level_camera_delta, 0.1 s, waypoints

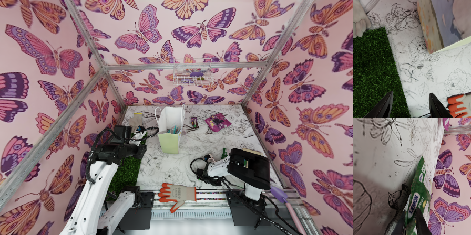R 308 774 246, 63 42 65, 31 -91 29, 12. L -199 588 265, 16 88 45, 94 0 -34, 49. Camera 797, -1 77 63, 100 1 0

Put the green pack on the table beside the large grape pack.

R504492499500500499496 L500500500500501500501
